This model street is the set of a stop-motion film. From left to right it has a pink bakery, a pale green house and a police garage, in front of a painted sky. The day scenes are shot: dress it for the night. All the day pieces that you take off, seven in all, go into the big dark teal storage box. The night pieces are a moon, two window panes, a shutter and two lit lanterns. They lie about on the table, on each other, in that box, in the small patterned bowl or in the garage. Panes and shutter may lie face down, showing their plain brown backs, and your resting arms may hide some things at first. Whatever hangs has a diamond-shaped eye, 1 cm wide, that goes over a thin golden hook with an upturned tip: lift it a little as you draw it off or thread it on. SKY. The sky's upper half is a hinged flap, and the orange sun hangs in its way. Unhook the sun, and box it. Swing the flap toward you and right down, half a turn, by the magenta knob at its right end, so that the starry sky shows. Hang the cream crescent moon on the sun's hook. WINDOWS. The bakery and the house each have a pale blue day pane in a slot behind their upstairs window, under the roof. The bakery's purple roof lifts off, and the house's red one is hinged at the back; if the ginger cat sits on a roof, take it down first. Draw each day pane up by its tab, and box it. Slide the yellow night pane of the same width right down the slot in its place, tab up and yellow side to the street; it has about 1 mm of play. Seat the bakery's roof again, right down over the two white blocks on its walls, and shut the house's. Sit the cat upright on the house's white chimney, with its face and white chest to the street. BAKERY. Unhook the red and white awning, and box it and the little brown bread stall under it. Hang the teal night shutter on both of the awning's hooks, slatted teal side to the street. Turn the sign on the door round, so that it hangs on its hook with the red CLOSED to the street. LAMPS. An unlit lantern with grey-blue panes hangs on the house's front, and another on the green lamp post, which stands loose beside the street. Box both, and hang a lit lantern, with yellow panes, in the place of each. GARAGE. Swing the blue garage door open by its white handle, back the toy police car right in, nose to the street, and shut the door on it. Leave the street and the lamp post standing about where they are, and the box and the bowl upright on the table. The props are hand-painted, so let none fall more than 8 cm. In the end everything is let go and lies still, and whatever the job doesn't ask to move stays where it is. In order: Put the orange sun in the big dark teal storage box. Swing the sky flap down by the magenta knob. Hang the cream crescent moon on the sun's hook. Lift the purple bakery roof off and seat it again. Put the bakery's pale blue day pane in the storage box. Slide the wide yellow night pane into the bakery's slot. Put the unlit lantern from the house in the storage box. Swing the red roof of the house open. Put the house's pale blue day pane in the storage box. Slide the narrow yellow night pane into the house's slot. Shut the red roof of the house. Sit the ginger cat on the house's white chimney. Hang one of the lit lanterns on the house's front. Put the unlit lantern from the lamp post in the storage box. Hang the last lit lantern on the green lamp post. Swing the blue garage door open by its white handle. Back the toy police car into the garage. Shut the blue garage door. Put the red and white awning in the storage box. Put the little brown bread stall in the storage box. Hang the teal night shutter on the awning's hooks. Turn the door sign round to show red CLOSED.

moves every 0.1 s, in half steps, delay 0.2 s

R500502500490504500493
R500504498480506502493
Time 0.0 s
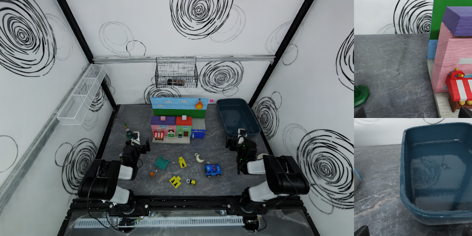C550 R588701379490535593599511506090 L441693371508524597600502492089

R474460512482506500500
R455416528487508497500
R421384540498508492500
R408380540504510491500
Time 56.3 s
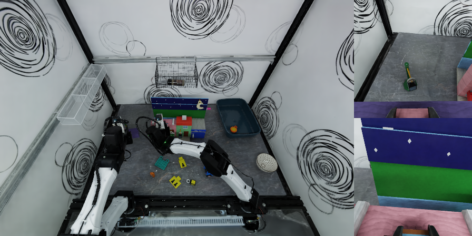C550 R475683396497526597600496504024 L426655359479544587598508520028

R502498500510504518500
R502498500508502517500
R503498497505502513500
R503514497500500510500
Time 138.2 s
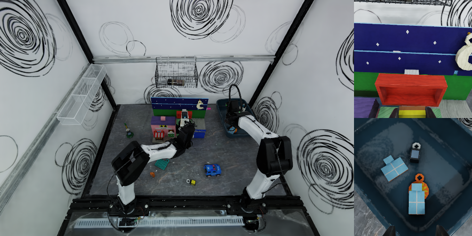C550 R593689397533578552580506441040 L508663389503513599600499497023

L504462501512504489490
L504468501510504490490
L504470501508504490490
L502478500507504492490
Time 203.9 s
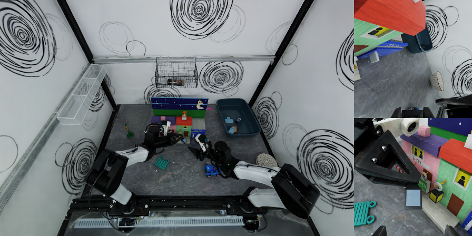C550 R516683354422529555559503581057 L505680367587525542540415466020

L504498501
hold
hold
hold
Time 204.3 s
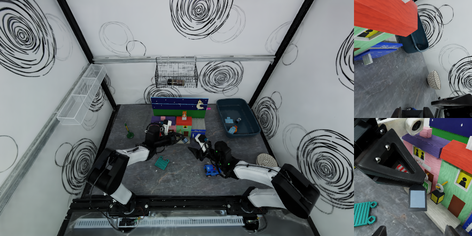C550 R516683354422529555558503581057 L506680367588523541539415465020

hold
hold
R488502513
R474504524500502502500
R466508530
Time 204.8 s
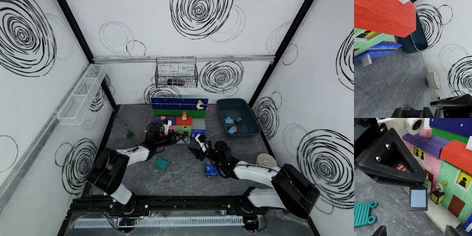C550 R515684355422529555558503581057 L506680367588523541538415464020

R465508528
R472504522
R478500523502504502500
R480500521
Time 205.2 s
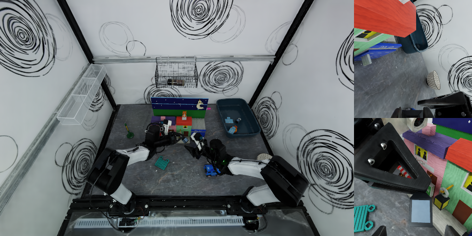C550 R509686358421530554557504582057 L506680367588523541538415464020

R480502521
R485506517
R489508515
R496506509
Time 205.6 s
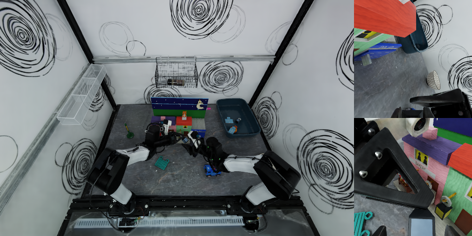C550 R506686361421529554557503582057 L506680367588523541538415464020

R497502507
R501500504
hold
R501502504
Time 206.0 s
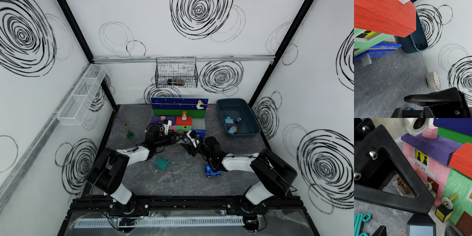C550 R506687362421529554557503582057 L506680367588523541538415464021

R501502504
R500502502
R500502502498502500460
R500502502498502500460
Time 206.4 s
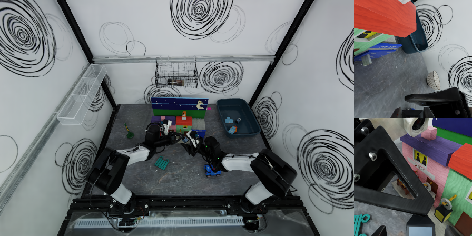C550 R506687362422529555558503581057 L506680367588523541538415464021

R500502502498502500462
R497502497498498500478
R497502497498498500479
R497502497498498500479
